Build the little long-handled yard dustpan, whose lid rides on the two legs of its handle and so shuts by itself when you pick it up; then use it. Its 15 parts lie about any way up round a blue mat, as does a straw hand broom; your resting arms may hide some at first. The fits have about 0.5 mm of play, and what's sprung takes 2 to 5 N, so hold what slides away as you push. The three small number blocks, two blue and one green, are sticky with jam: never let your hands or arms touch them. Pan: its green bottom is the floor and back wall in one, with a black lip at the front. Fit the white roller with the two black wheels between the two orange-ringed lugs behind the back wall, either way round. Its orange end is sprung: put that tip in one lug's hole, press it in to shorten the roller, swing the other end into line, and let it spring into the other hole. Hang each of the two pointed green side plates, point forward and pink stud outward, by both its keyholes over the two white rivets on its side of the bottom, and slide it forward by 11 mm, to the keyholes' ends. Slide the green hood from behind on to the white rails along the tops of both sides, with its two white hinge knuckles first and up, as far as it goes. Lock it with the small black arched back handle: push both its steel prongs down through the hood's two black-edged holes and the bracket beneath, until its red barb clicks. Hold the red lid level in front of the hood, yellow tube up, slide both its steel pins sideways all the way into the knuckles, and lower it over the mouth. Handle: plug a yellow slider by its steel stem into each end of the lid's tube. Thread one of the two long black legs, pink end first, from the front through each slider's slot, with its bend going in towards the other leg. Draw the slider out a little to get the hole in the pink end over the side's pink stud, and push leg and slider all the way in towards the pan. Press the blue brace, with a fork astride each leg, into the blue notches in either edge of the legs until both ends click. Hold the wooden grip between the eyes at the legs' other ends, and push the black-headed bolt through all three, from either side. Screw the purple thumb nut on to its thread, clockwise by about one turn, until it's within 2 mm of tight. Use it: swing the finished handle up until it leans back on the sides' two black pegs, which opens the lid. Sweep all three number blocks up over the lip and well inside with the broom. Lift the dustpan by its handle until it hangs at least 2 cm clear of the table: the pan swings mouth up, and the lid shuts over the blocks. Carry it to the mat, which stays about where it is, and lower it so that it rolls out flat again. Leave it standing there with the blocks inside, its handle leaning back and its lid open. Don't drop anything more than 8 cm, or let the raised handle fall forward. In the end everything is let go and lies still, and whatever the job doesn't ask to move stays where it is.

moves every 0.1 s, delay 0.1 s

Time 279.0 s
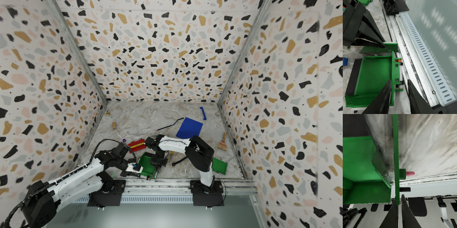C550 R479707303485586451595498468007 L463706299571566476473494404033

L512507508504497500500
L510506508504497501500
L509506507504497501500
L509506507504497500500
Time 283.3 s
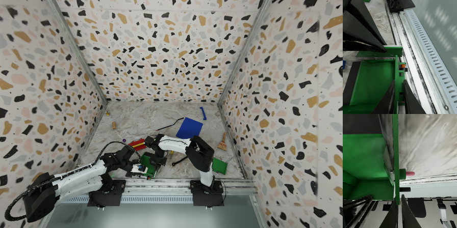C550 R477705304483586452595502470007 L469710300572567480476496403018

R497509501
R498509501
R498508501
R498508501
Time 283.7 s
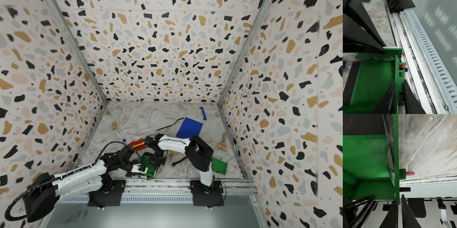C550 R476706304483586452595502470007 L469710300572567480476496403018

R499508501
R499508501
R499508501
R498508501
R499508501
R499506500
R499505500
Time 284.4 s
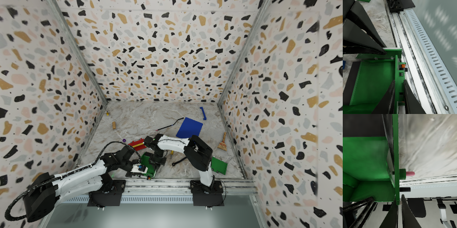C550 R476706305484586451595501470007 L469710300572567480476496403018

R499504500
R499504500
R499504500
R499505500
R499504500
R499504500
R499504500
R499504500
R499504500
R499503500
R499502500
hold
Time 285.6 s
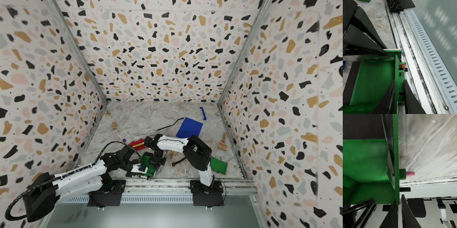C550 R476707305485586451595500470007 L469710300572567480476496403018

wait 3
R498500499499500501494
R497500498499500502494
R497500498
R496500497
R496500497
R496500496
R498499498
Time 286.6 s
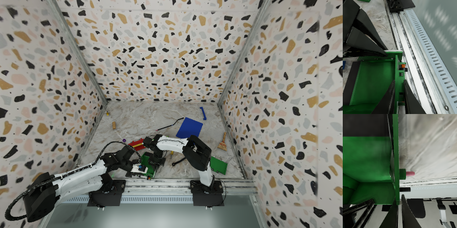C550 R475708304484586451596501471007 L469710300572567480476496403018

R498498499
R498500499
R498501498
R499501498
R499500498
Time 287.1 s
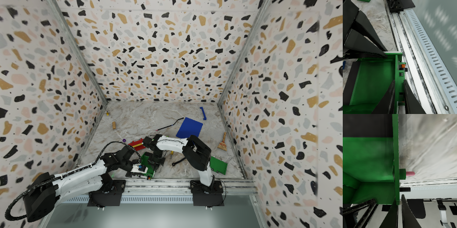C550 R475708305484586452596502471007 L469710300572567480476496403018

R499499498
R498499498
R499499498
R499499498
R499499498
R499499498
R498499498
R499499498
R499499498
R499499498
R499499498
R499499498
R499499498
R499499498
R499499498
R499499499
R498498501498500500494
R498498501
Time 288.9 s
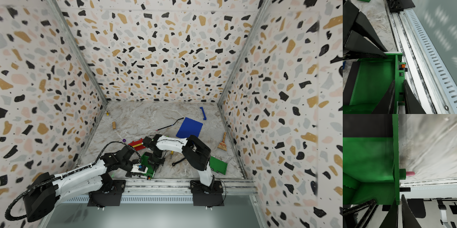C550 R475708305484586451596501471007 L469710300572567480476496403018

R499499500
R499499500
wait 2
R500499502
R501498503500500500494
R501497503
R501497503
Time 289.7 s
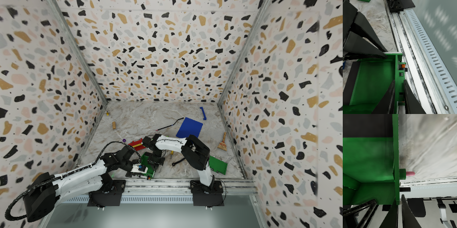C550 R474708305485586451596500471007 L469710300572567480476496403018

R501497504
R502497504
R502499505
R502501505
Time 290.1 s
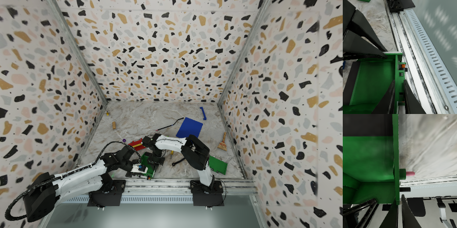C550 R474707305485585450596499471007 L469710300572567480476496403018

R502500505
R502500506
R502499505
R502499505
R502499505
R502499505
R501499504
R501500504
R502500504
R502500504
R501500504
R502500504
R502500504
R501500504
R501500504
R501500500
R500501497502500500494
R500501497
R501501500
R501501501
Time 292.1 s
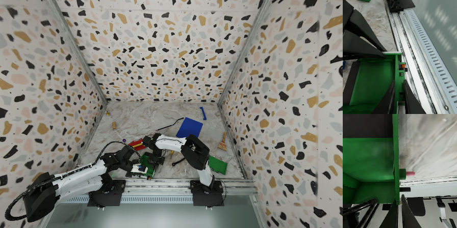C550 R474707305485585450596499471007 L469710300572567480476496403018

R502501503
R502502505
R502503505
R502503506
R502504506
R502504506
R502502506
R502500506
R503501507
R503502507
R503502507
R502502506
R502502506
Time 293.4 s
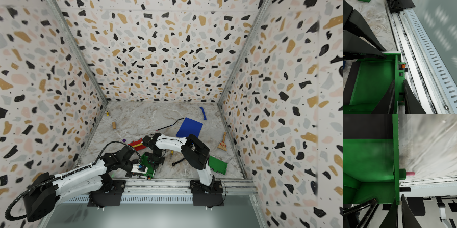C550 R475707305485585450596500471007 L469710300571567480476496403018

R502502506
R502502506
R502502505
R502502506
R502502505
R502502505
R502502505
R502502504
R502502504
R502502504
R502502504
R502502504
R502502504
R502502504
R502502504
R502502503
R501501503
R501501502
hold
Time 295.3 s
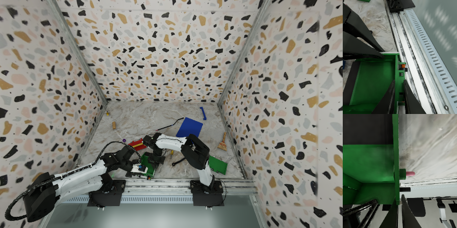C550 R475708306485585450596500471007 L469710300571567480476496403018

hold
R501501502
R502500504
R502500505
R502500505
R501500502
R501500502
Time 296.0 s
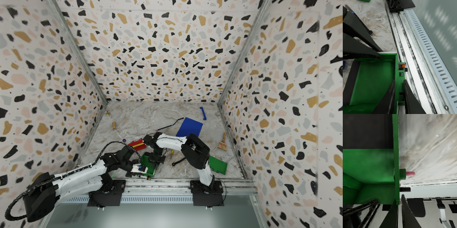C550 R475708307484586451596501471007 L469710300571567480476496403018

R501500502
R501500502
R501500502
R501500502
R501500502
R501500502
R501500502
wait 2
R500500501500500500529
R500500500500500500529
